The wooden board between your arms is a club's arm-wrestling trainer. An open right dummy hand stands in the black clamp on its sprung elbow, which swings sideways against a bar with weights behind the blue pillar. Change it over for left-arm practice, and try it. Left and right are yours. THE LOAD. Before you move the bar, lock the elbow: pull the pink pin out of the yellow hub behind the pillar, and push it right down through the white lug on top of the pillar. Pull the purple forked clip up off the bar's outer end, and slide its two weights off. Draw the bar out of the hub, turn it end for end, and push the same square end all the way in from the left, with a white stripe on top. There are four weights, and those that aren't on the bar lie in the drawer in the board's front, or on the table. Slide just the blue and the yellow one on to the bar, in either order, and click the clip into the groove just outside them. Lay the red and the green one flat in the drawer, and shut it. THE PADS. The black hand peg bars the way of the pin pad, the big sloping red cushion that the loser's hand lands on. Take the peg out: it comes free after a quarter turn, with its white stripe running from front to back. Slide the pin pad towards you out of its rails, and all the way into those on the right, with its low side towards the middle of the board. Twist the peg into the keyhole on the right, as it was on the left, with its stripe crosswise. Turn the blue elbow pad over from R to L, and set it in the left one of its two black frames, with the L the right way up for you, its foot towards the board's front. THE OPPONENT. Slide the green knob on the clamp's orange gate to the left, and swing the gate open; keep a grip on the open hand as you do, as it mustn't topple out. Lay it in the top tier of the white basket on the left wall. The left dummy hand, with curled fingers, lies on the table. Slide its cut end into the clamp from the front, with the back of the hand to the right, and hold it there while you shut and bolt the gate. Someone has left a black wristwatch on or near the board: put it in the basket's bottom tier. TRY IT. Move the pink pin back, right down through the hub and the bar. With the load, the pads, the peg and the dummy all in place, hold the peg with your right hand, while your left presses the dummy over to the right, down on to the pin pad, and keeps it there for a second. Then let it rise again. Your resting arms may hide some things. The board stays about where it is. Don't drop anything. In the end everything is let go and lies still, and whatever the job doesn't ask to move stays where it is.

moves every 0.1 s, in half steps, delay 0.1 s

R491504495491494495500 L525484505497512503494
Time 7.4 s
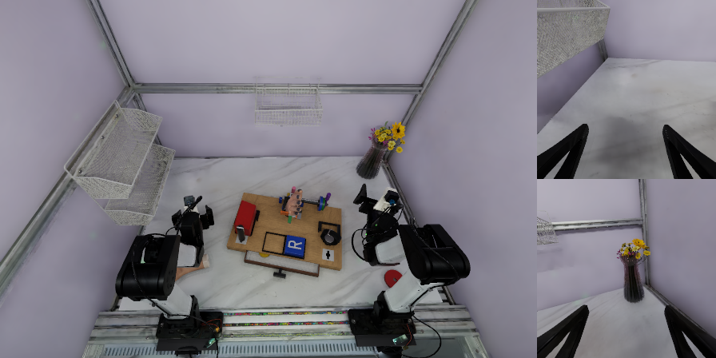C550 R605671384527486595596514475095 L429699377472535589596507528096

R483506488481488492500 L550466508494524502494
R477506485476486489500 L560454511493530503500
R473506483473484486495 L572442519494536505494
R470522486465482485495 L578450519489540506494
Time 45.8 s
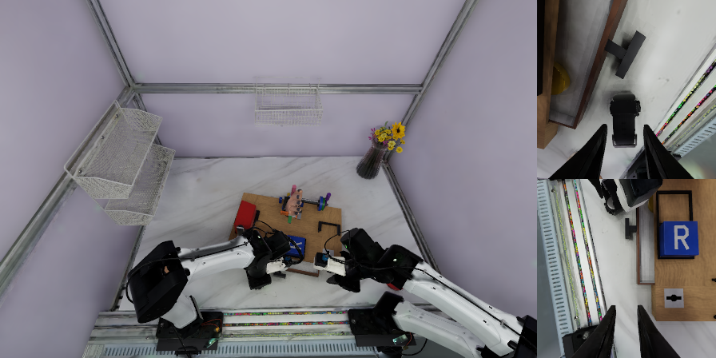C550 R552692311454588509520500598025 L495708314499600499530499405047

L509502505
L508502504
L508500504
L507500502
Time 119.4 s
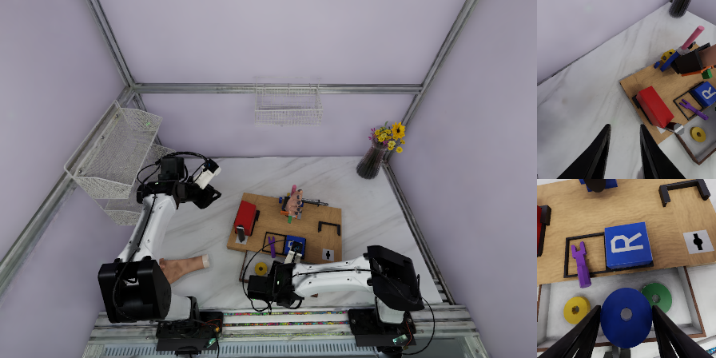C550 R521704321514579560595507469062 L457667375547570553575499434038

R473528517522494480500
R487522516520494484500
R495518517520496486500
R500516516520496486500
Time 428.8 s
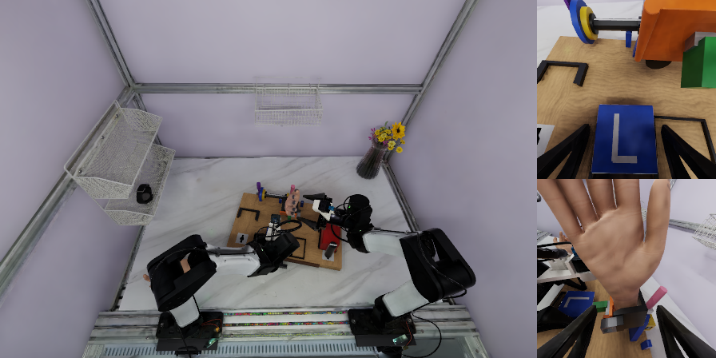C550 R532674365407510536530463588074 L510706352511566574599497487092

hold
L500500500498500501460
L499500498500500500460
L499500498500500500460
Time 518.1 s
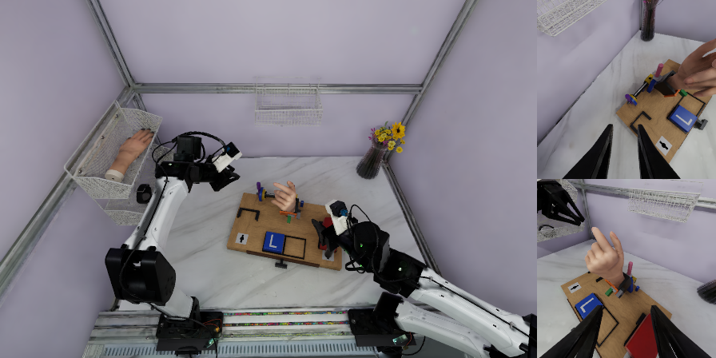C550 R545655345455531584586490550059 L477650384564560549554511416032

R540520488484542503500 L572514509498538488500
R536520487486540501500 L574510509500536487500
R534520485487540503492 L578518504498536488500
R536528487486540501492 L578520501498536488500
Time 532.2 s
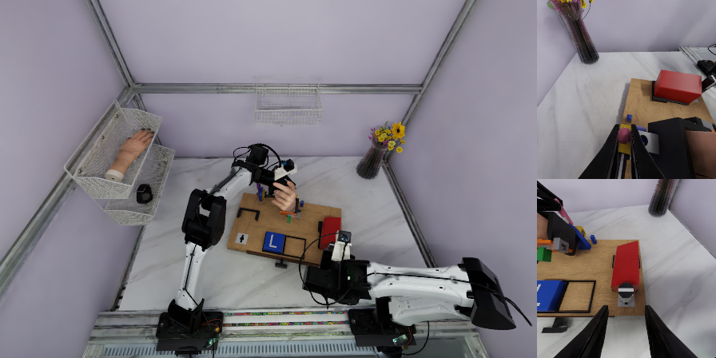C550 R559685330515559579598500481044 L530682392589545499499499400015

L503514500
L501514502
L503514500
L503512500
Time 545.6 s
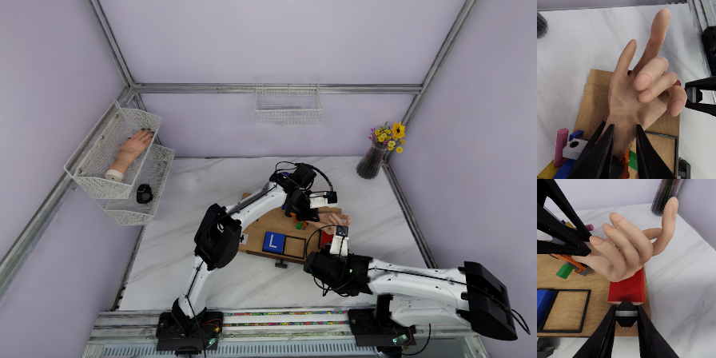C550 R560691337515558580598501481024 L549686362561579499498500400028

L511520504502498509500
L511520504502498506500
L511520504
L511520504
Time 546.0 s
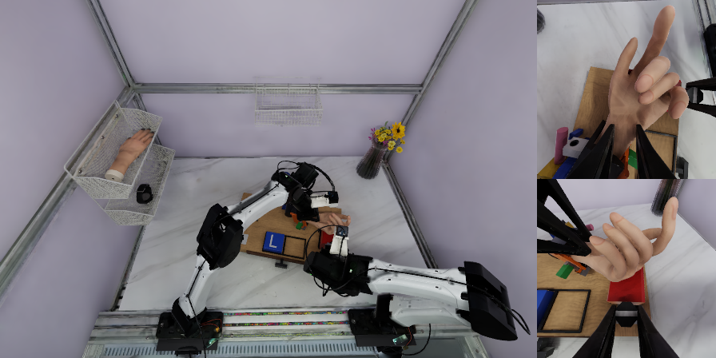C550 R560691337515558580598501481024 L549686362559581499498499400028

L511520504
L511520504
L510520502
L511520504
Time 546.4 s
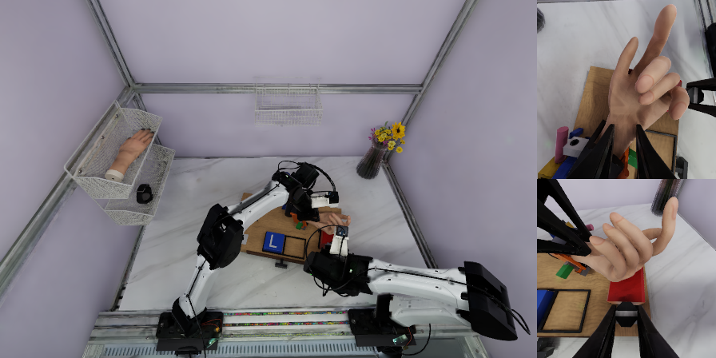C550 R560691337515558580598500481024 L549686362558581499499500400028

L510520502
L511518504
L510518502
L510518502
L510518502
L510518502
L510520502
L510520502
L510520502
L510518502
L510518502
L510518502
L511518504
L503504503501500492500
L494488505500502482500
L485476507500504472500
L476462509501504466500
L471450506501506463500
L459436507501506463500
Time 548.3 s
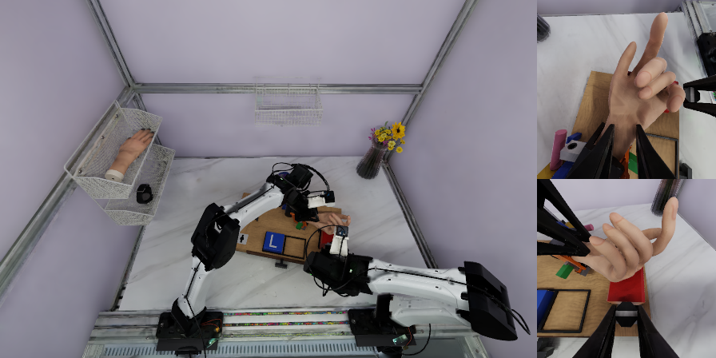C550 R560691337515558580598500481024 L548687362566575497498498400028

L456422510504506461500
L458408508507508455500
L452408511509508454500
L451412509509508454500
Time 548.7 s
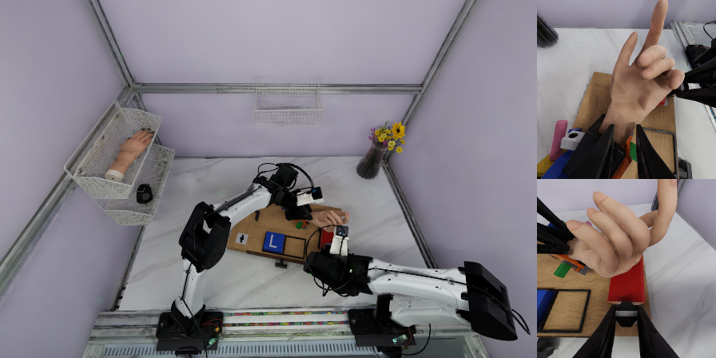C550 R560691337515558580598500481024 L543685363575566494497495400028

L451416509509508454500
L449420508509508454500
L445428509510508456500
L444432507510508456500
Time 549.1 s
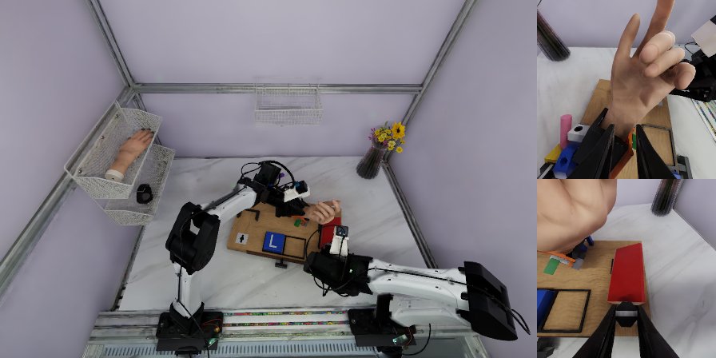C550 R560691337515558580598500481024 L535679365587549492495494400028

L444438507510508456500
L445444506509508457500
L448448503510508461500
L456452500511508466500
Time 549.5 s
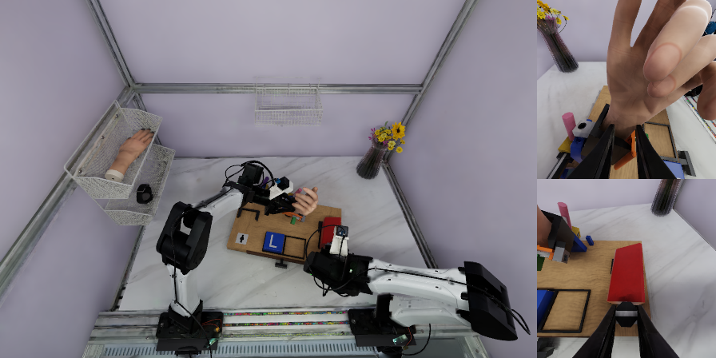C550 R560691337515558580598500481024 L526677368594533491493494400028

L462454500512506470500
L470454498511506473500
L475454497511508476500
L478454495512508477500
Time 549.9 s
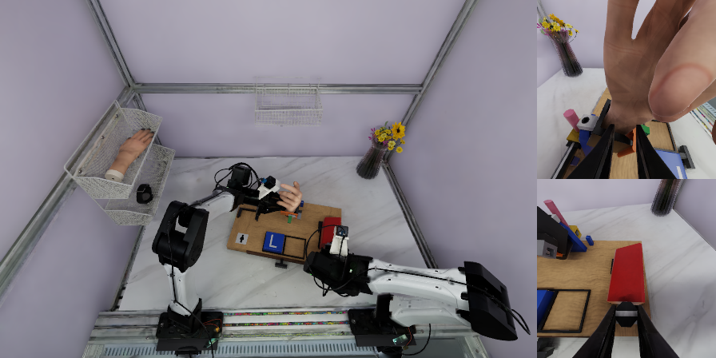C550 R560691337515558580598500481024 L519677369597522491493494400028

L479456494512508480500
L478464492509508482500
L474464493507506487500
L471468493506506488500
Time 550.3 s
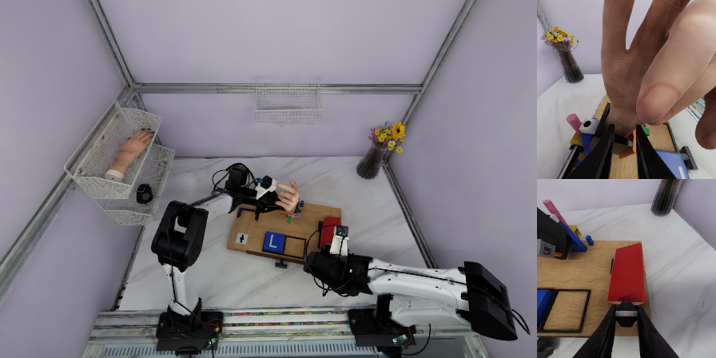C550 R560691337515558580598500481024 L519675369598517490491497400028

L471472493504506489500
L477472490505506491500
L481474490504506492500
L486476489505504493500
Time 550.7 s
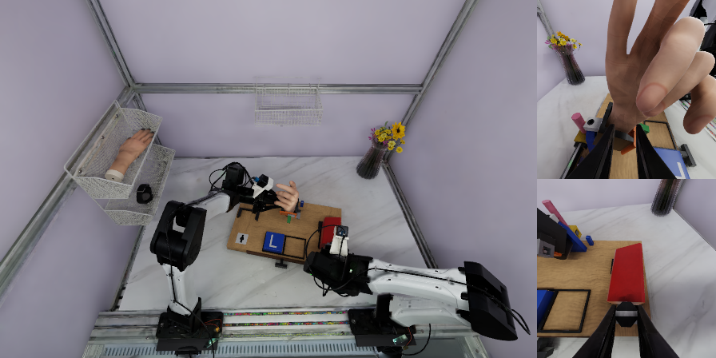C550 R560691337515558580598500481024 L516674370598515490490498401028

L487476490505504493500
L487476490505504493500
L485476491505504493500
L488478492505502493500
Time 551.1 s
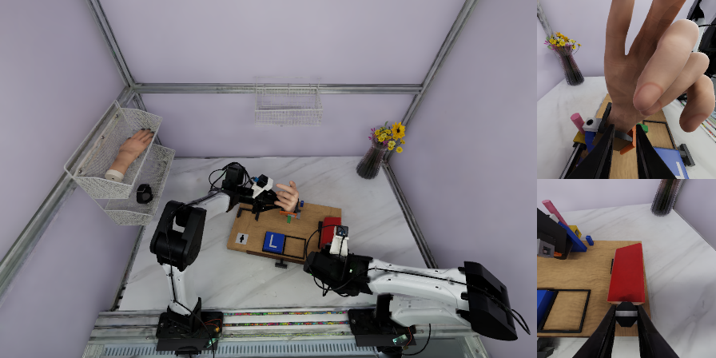C550 R560691337515558580598500481024 L516674370598514489489498401028

L491480492505502496500
L497480493
L500478497
L500484500
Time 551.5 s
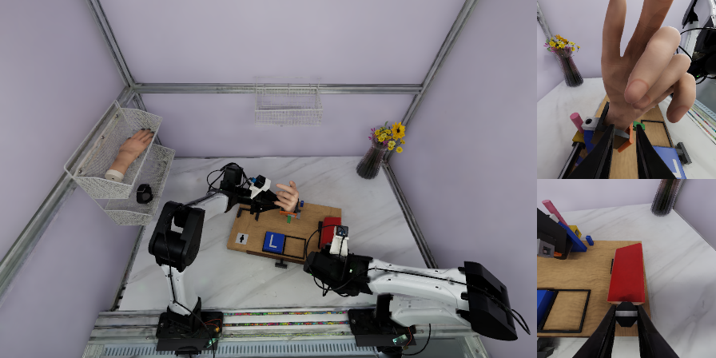C550 R560691337515558580598500481024 L514673368599512488488498401028

L500492503
L501498504
L501500504
L501498504
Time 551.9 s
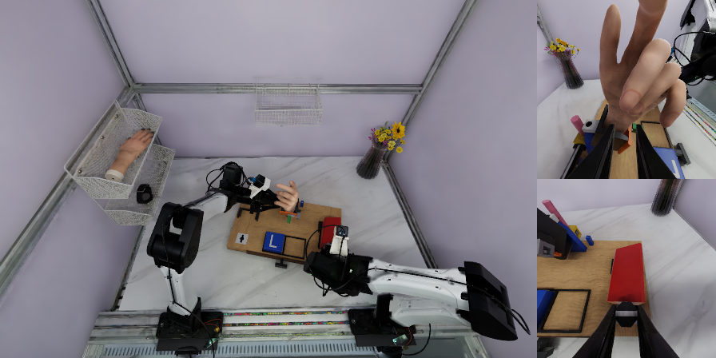C550 R560691337515558580598500481024 L514671368599512488488499401028

L501498504
hold
hold
hold
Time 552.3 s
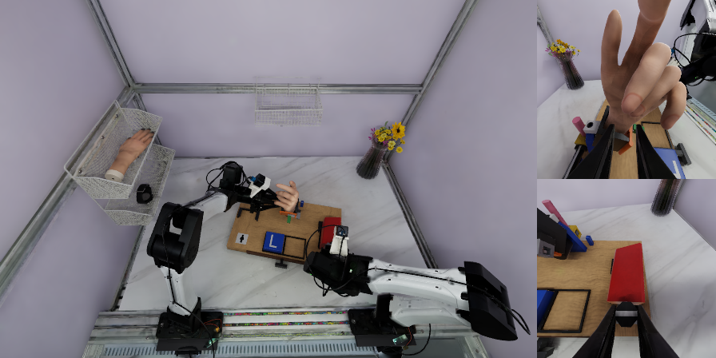C550 R560691337515558580598500481024 L514671368599512488488500401028

hold
L501504502
L501504502
R500500500500500500518 L470500504498494504500
R500500500500500500518 L439498508496488508500
R500500500500500500512 L441496507496490508500
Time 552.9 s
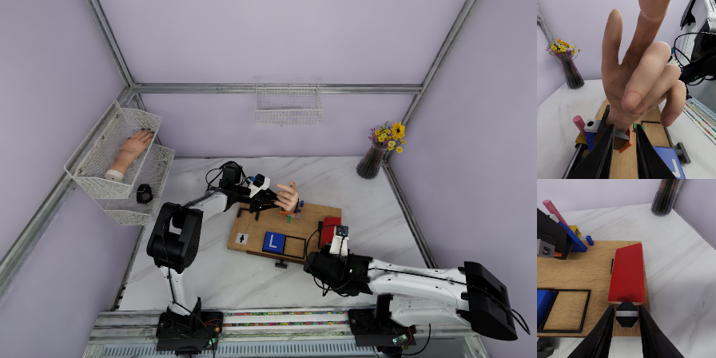C550 R560691337515558580598501481030 L514671368599512488488500401028

L439492501496482514500
L442494493491474520500
R498482476 L437498492487466526500
R494464451 L431506494484462528500
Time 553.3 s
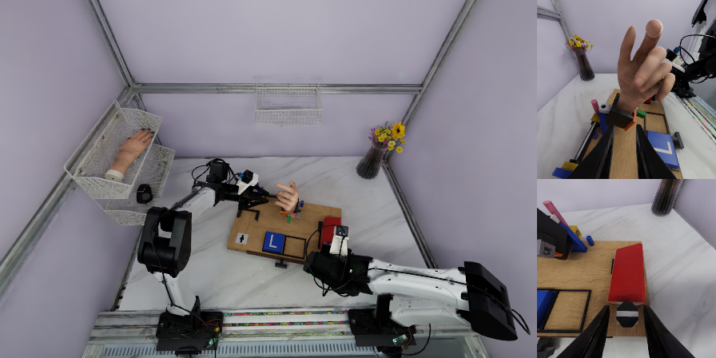C550 R560691337515558580598501481041 L502668371598518500500499400028

R493462454 L448518499485470523500
R515440477500498497500 L453528499479470522500
R540430501499496493500 L453530499478470523500
R545424507499492493500 L452526498479470522500
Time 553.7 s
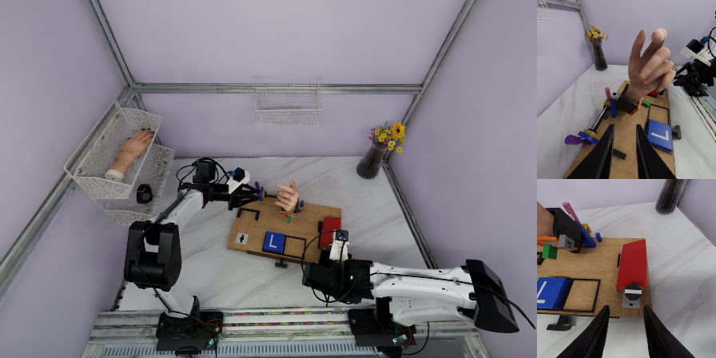C550 R557687331510560579599503485041 L494666372595527513514499401028

R540418514497484493500 L449518498481470521500
R539426517493476488500 L448518496481468521500
R539432523490472485500 L448522496481468521500
R539434525489466486500 L445522496479468522500
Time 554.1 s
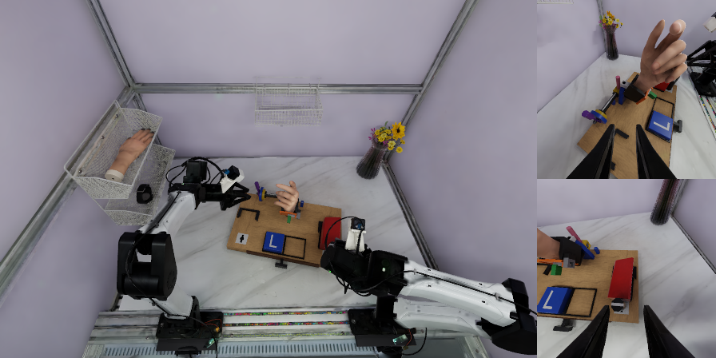C550 R566673334508560580599504487041 L486666373588538527530496405028

R537438529489458486500 L443522497479466522500
R530444530490454490500 L446522497481468521500
R526458535491446492500 L442516501482464522500
R520466540491438495500 L437514502482462522500
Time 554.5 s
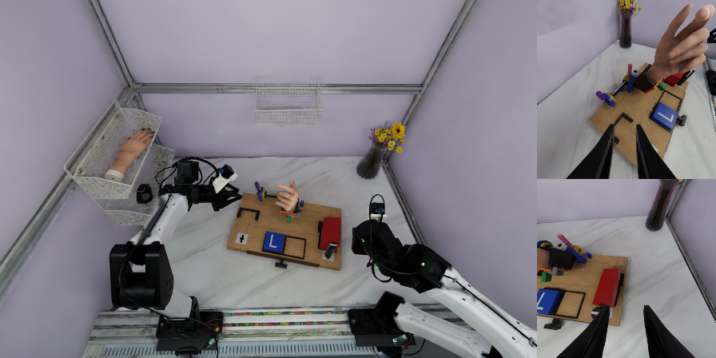C550 R577665339505564577600501492041 L478666373581547536543495410028

R505476537493438495500 L444512501484466521500
R493486536497434500500 L447508502485468520500
R483494537503432503500 L451504503488472517500
R490500539504440505500 L454504504490472516500
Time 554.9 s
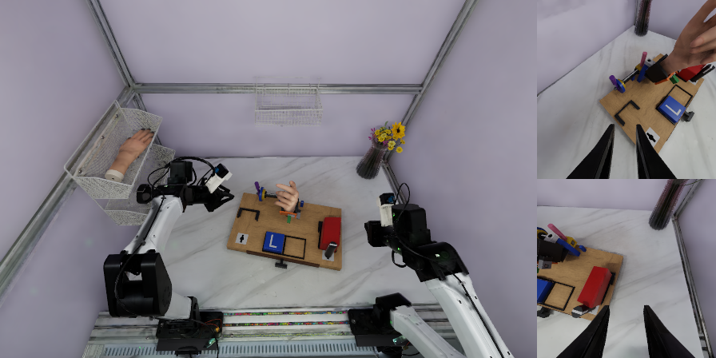C550 R588665344495571570600499508041 L470667373568558545558495418028

R489498534507448502500 L458502503490476513500
R479494528510456502500 L470502501493480511500
R475486520511466504500 L468500502493482511500
R476482515511476504500 L468500502493482511500
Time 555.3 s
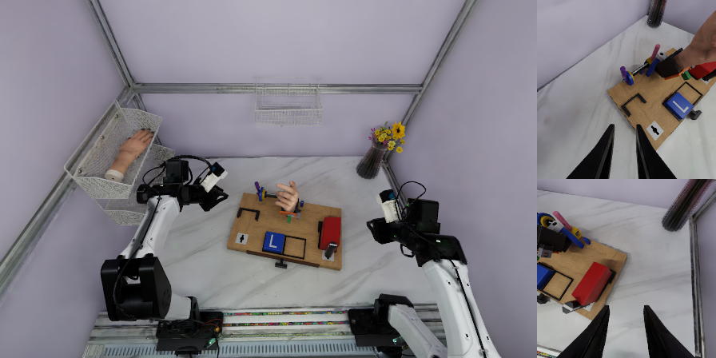C550 R590668348483574566597500524041 L465667373560564549565497424028

R482484512510484502500 L470498504495482509500
R486482511510488502500 L471498503495482509500
R489484512510490502500 L473498501495482509500
R489484512508492504500 L471496503496482508500
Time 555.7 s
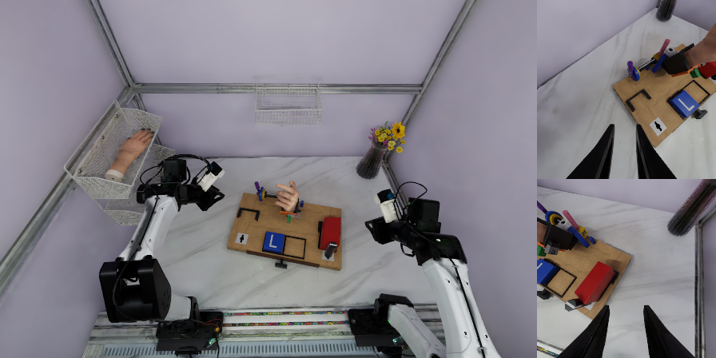C550 R589668348479573566595500530041 L461667374554568551570498429028

R490486510507494502500 L471496503496482508500
R495490507504496502500 L477498503497486505500
R497492505 L484498503498490504500
R500492503 L491498502498492501500
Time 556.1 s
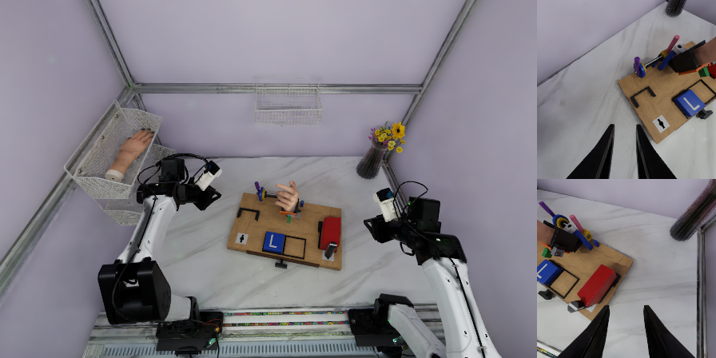C550 R588667349477571567595500533041 L458667374549570552573499432028

R501494502 L494498502498492501500
R501494502 L494498502498494501500
R501496502 L494496502
L496496501
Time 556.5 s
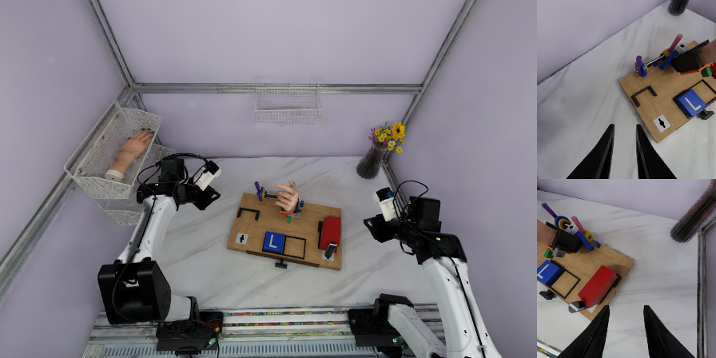C550 R588666349476570567594501533041 L458667374548571553575499433028

L498498501
L498500501
hold
hold
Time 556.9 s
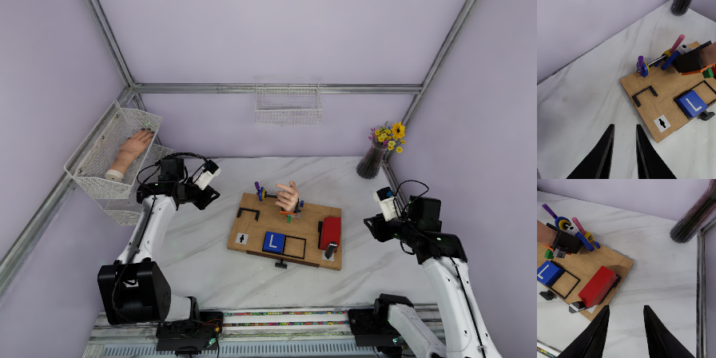C550 R588666349476570567594500533041 L457667374546571553576500435028

hold
hold
hold
hold
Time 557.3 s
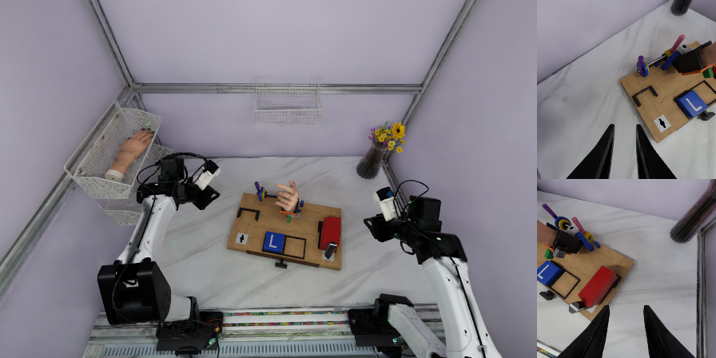C550 R588666349476570567594500533041 L457667374546571553576500435028

hold
hold
hold
hold
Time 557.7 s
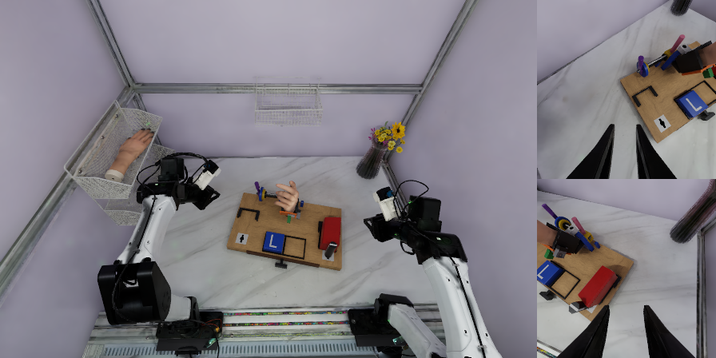C550 R588666349476570567594500533041 L457667374546571553576500435028

hold
hold
hold
hold
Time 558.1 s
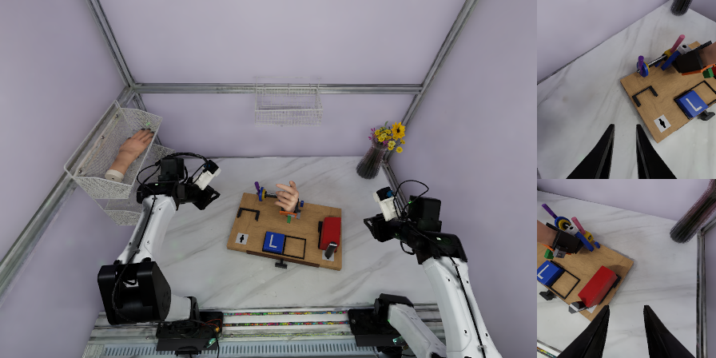C550 R588666349476570567594500533041 L457667374546571553576500435028

done
